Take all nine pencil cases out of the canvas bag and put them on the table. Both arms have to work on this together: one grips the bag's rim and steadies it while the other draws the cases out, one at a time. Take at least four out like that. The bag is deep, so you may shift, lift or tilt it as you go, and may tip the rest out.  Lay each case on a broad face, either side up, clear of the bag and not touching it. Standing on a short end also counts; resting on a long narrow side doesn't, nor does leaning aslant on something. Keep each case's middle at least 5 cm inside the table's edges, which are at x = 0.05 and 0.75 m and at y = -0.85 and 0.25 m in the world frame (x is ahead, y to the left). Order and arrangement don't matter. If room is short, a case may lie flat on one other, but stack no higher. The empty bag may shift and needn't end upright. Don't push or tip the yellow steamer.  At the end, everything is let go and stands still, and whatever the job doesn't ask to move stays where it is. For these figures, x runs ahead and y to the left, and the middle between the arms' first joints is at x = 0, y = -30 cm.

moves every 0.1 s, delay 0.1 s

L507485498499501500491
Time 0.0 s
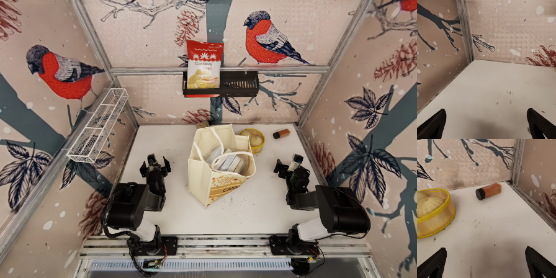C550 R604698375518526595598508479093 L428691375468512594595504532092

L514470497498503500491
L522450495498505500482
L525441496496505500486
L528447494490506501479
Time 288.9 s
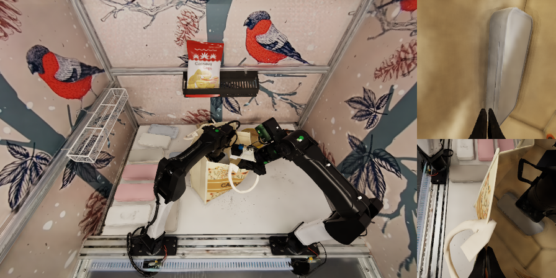C550 R528649336436577504503497600004 L502689374486596525566528430003

L493523502495502508500
L493522502496502508500
L493518501497501507500
L493513501498501506500
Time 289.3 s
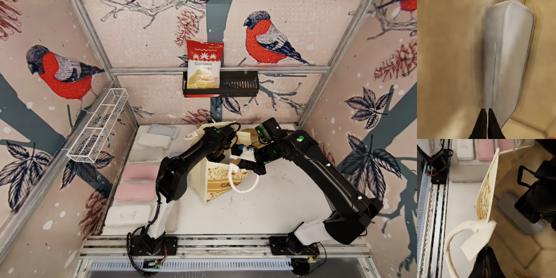C550 R528649336436577504503497600004 L502692375484596523565528429003

L493511501498501506500
L493512501498501506500
L493511501498501506500
L493512501498501506500
L493511501498501506500
L493512501498501506500
L493511501498501506500
L493512501498501506500
L493511501498501506500
L493512501498501506500
L493511501498501506500
L493511501498501506500
L493512501498501506500
L493512501498501506500
L493511501498501506500
L493511501498501506500
L493512501498501506500
L493512501498501506500
L493511501498501506500
L493511501498501506500
L493512501498501506500
L493511501498501506500
L493512501498501506500
L494518500498501506500
L495525499498501506500
L495531498498501506500
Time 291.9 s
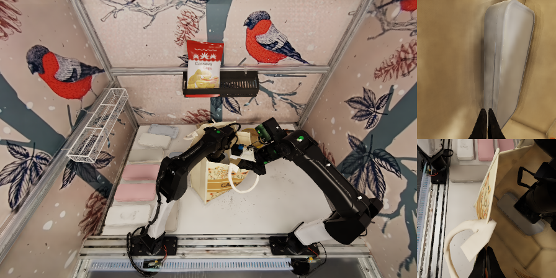C550 R528649336436577504503497600004 L502694375484596523565528429003

L495532499498501506500
L497523501500501505500
L498515502500501504500
L501512495499501504500
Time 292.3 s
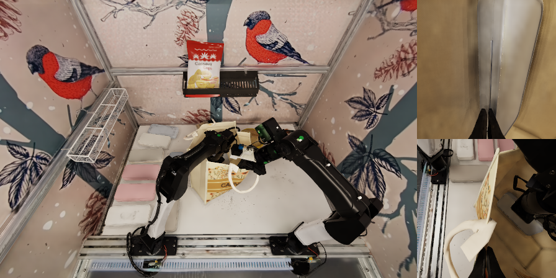C550 R528649336436577504503497600004 L501699374482596523564529429002

L504511489498501504500
L507509486498501504500
L509507483498500504500
L507499485497499503500
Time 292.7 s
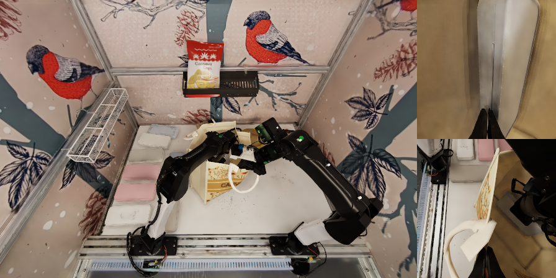C550 R528649336436577504503497600004 L502699374481595525563531429002

L504491487497499503500
L500483491497499503500
L495479496498499504500
L491492495492499501514
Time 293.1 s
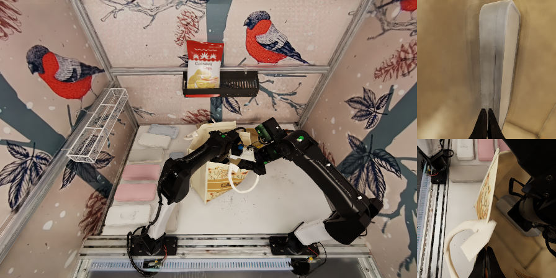C550 R528649336436577504503497600004 L506693371484596525563529428002

L488506492485499497514
L488515492485500499508
L487518494484500497514
L491518494483501494514
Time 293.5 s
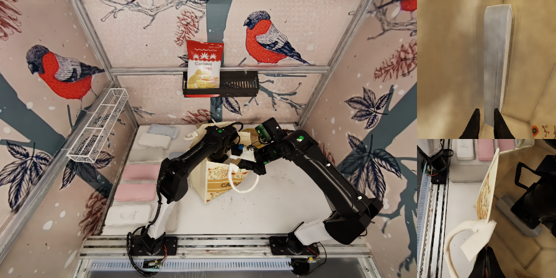C550 R528649336436577504503497600004 L506690370491598517566518427019

L494517494486502496508
L493518494484502494515
L494518492483503493515
L495517493485503494507
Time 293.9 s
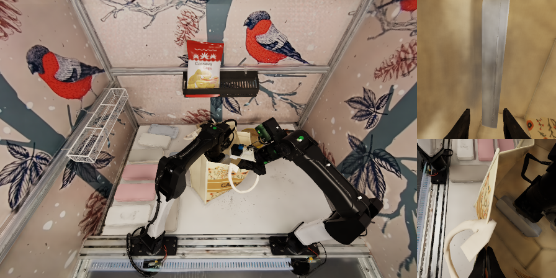C550 R528649336436577504503497600004 L505691369499600507568506427036

L494515494489503498500
L496513494493503501500
L496512495494503503500
L495512496495502504500
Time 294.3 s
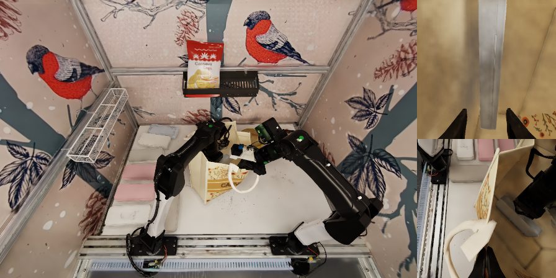C550 R528649336436577504503497600004 L504693369507600499567494426043

L494512496496502504500
L494512497496502504500
L494512497496501505500
L493512497496501505500
L494512497496501505500
L493512498496501505500
L494511498496501505500
L494511498496501505500
L494511498497501505500
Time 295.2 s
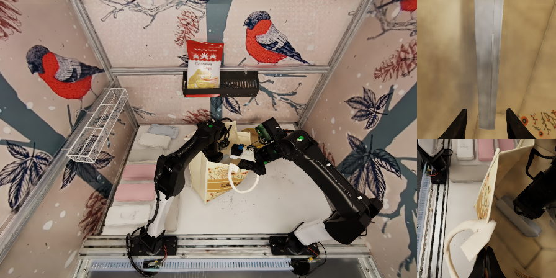C550 R528649336436577504503497600004 L504693369508600497567493426043

L494511498497501504500
L493511498497501504500
L493511497497501505500
L493511496496501505500
L493511497496501505500
L493511497496501505500
L493511497497501505500
L494511498497501504500
L493511498497501504500
L493511497496501505500
L493511496496501505500
L493511497496501505500
L498517498497502504500
L503523498497502504500
L502523497496502505500
L501527496496502505500
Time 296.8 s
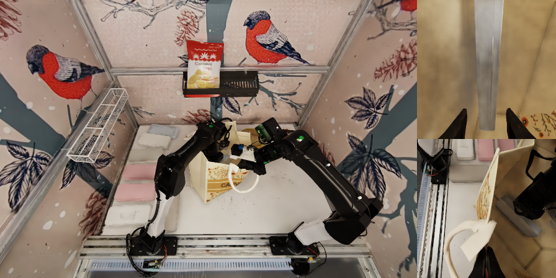C550 R528649336436577504503497600004 L505694369508600497566493426043

L499529496496501505500
L497528497497501505500
L497523498497501504500
L497520498498501504500
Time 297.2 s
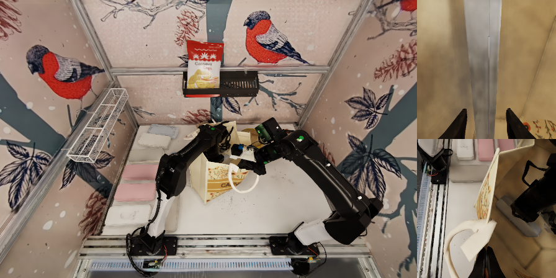C550 R528649336436577504503497600004 L506698368507600496566492425043

L497521498498501504500
L496523496497500504500
L497521497498501504500
L497519497498501504500
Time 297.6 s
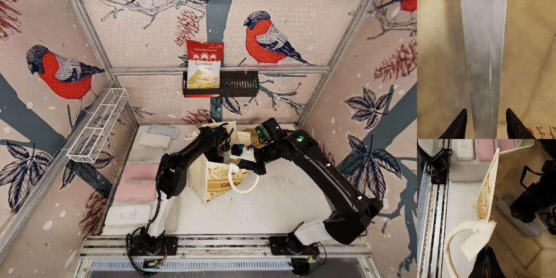C550 R528649336436577504503497600004 L506701368507600496566492425043

L497515497498500504500
L496513497498500504500
L496512497498500504500
L495512496497500504500
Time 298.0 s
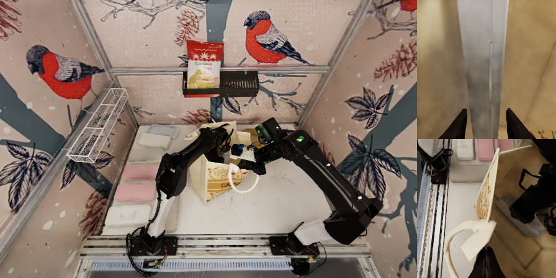C550 R528649336436577504503497600004 L506703369507600496566493425043

L495512496497500504500
L495512495497500504495
L495512495497500504495
L495512495497500504490
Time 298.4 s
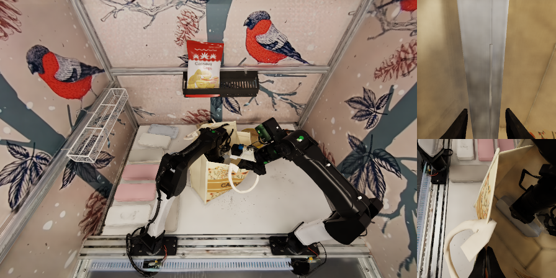C550 R528649336436577504503497600004 L506703369507600496566492425041

L495511496497500504490
L495511496497500504490
L495510496497500504490
L495510496497500504490
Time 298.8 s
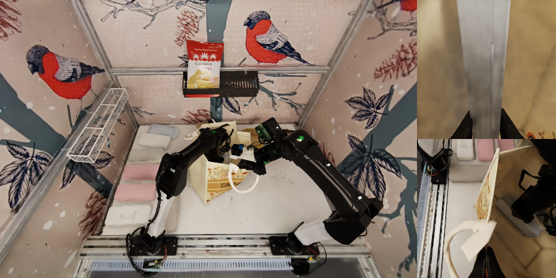C550 R528649336436577504503497600004 L506703369507600496566492425028

L495510496497500504490
L495510496497500504495
L495510496497500504495
L495510496498500504495
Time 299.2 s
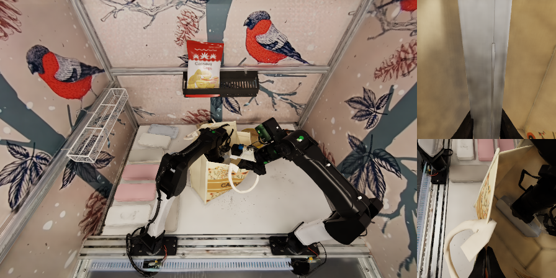C550 R528649336436577504503497600004 L506703369507600496566492425027

L496510497498500504505
L496509497498500503500
L497509497498500503500
L497509497498500503500
L497509497498500503500
L497509497498500503500
L497509497498500503500
L497509497498500503500
L499495495497500502500
L501482494497500502500
L503467494497499500500
L504453493498498497500
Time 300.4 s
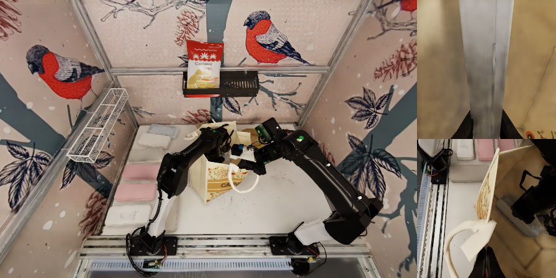C550 R528649336436577504503497600004 L507703368505600494566492425027

L502454494499497495500
L503447496501494489500
L504445495502491485500
L504450497503492486500
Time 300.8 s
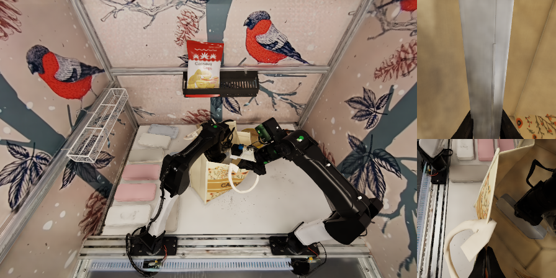C550 R528649336436577504503497600004 L508695367506599492568490427027

L505439499507490483500
L505426502510489481500
L504429502511491482500
L504424503513490481500
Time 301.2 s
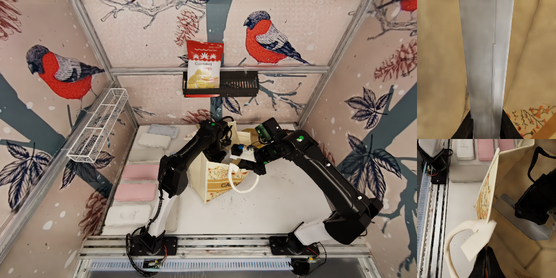C550 R528649336436577504503497600004 L509690366513599490572484432027

L504425501514489482500
L503435502512490484500
L503430502515489484500
L503425501517488483500
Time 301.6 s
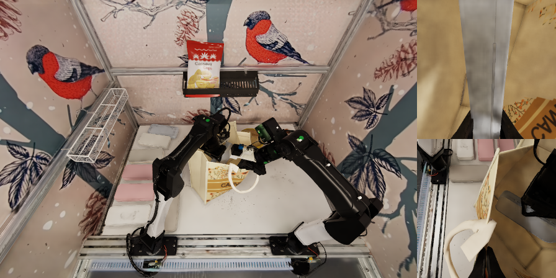C550 R528649336436577504503497600004 L510677366523597499577481439027

L503432501516490485500
L501426501519488484500
L500423499521487485500
L500433499519489486500
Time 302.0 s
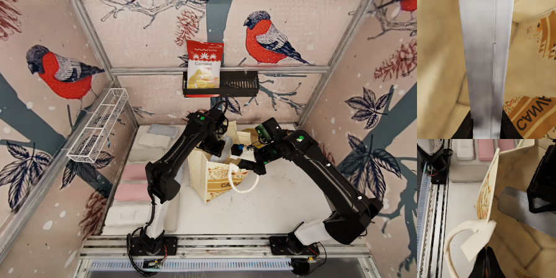C550 R528649336436577504503497600004 L509667365528596508582480447027

L499430497521488486500
L498428497522486486500
L498438499519488488500
L498435502521486486500
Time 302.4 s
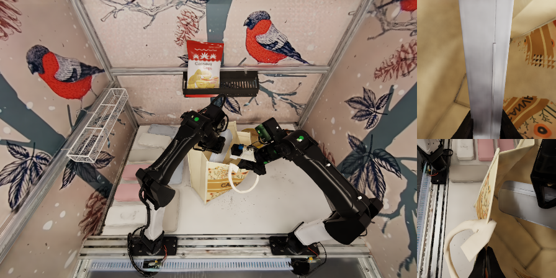C550 R528649336436577504503497600004 L510657363532593520586481453027

L498432506523484485500
L497427511527481483500
L497423512529480482500
L491421516529479481500
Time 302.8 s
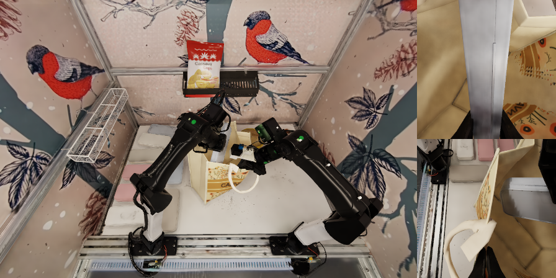C550 R528649336436577504503497600004 L510647363532587536591482463027

L485422520529477481500
L477424527528477481500
L471425530527478481500
L476434523523484483500
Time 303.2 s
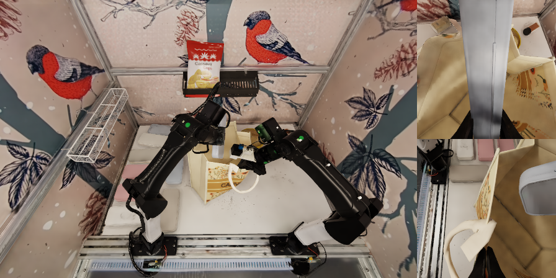C550 R528649336436577504503497600004 L508637367530577556595479477027

L478438519521487485500
L473439520520488485500
R501500499 L467437525520488484500
R501500498 L459433530521486482500
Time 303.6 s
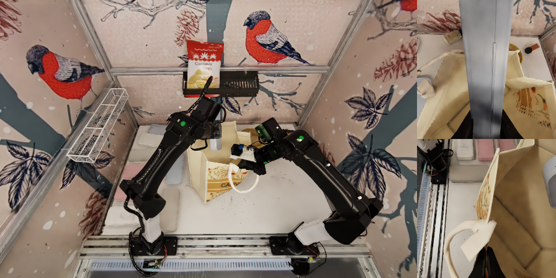C550 R528649336436577504503497600004 L504633374527572564596475487027

R501500498 L469435521520490484500
R501500498 L482437510520494485500
R503501497501500501500 L481438511519495485500
R504501495 L473440518519494483500
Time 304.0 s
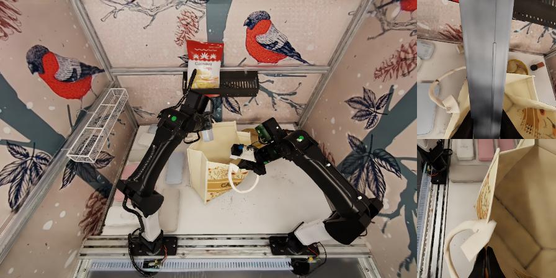C550 R528649336436577504503497600004 L495630382522568570596471497027

R505502493 L464439524519492482500
R504501495 L468441521519493484500
R504502494501500501500 L472445520517495483500
R505502493 L473449521517496483500
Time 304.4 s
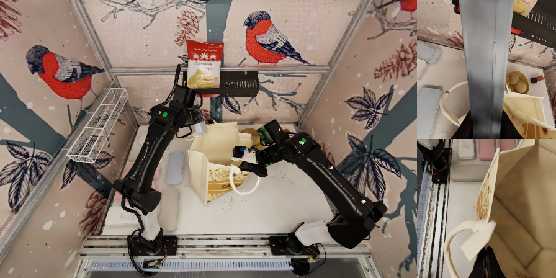C550 R529650334436577504503496600004 L486628389520565574593465505027

R507503491502500502500 L470452526516496481500
R506502493 L475455523516496484500
R506502493 L477464523513496485500
R506502493502500502500 L478469523512497484500
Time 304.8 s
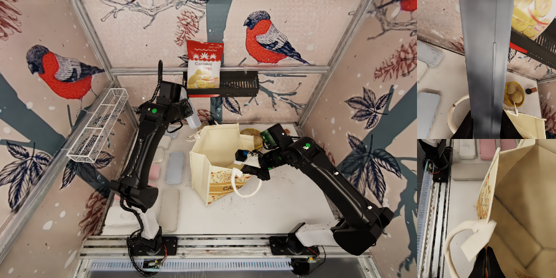C550 R531651332435576506503495600004 L475626396521561576588454513027

R507503491502500502500 L473473526511497482500
R506502492 L478470520512497486500
R507502491502499502500 L477472519511497486500
R509503490502499502500 L478474517510498485500
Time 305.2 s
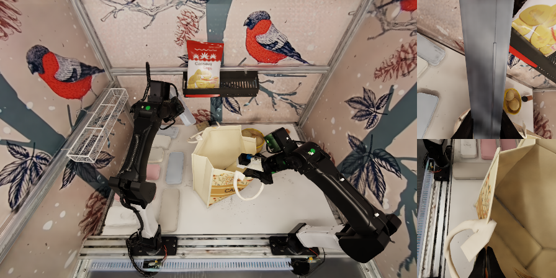C550 R533652329435575507503494600004 L466630403523562575581445521027

R508503491502499502500 L482473514511499486500
R509503489502499502500 L479482515509497486500
R508503488503499503500 L479488515508497486500
R507503490502499503500 L485484513509498487500
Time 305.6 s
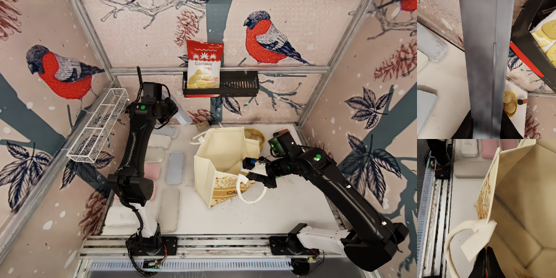C550 R536653326434574509504492600004 L459636406526564572572437529027

R507502490502499503500 L487487513509498487500
R505502492502499502500 L491489514509498487500
R504502492502498502500 L493491513508499488500
R504502492502498502500 L497493513508499489500
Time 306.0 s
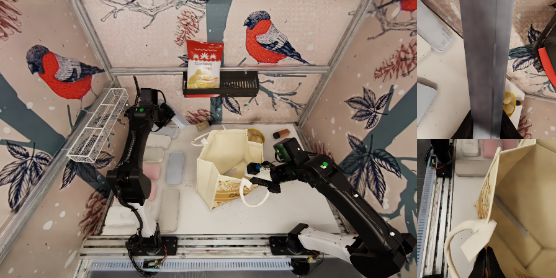C550 R538654322433573510504490599004 L455647408530568567563433539027

R504502493502499502500 L500495516509499489500
R503502494502499502500 L503494515509500491500
R502501496501499502500 L507495517509500491500
L509495519510500491500
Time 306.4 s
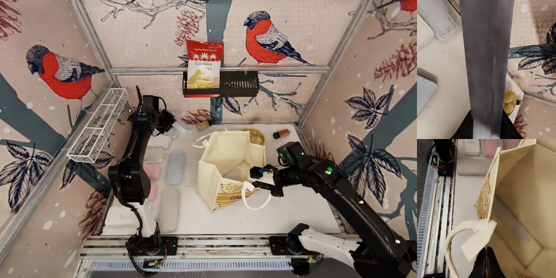C550 R540654320432573511504489599004 L455658409534570563557432546027

R499500499 L511496519510500492500
L515498520510501492500
L519498522510501493500
L525498523511502492500
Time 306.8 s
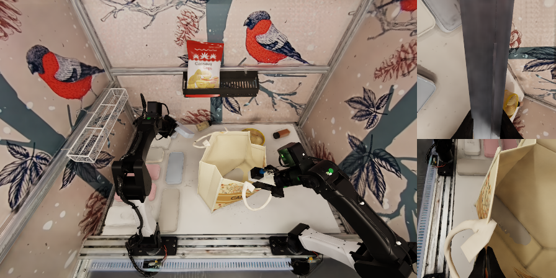C550 R540655320432573511504489599004 L457671412537572559551432553027

L521489521512502493500
L520489521512502494500
L520490522512502494500
L523495523512502494500
